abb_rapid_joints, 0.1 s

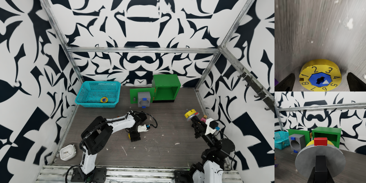R joints -38 41 11 37 -63 7, 260 -313 253, 90 43 5, 43 -90 0, 14. L joints -47 116 77 -51 0 29, 250 49 20, -1 0 -100, -96 -27 1, 89. Camera -60 27 873, 65 0 -76, 2 -100 1
T_ROB_R: MoveAbsJ [-37.5,40.8,11.0,37.3,-63.0,7.2], vmax, fine, tool0;
T_ROB_R: g_MoveTo 14.0;
T_ROB_L: MoveAbsJ [-46.8,115.8,76.7,-51.2,0.0,28.7], vmax, fine, tool0;
T_ROB_L: g_MoveTo 89.0;

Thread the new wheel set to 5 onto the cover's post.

T_ROB_R: g_MoveTo 0.0;
T_ROB_L: g_MoveTo 89.2;
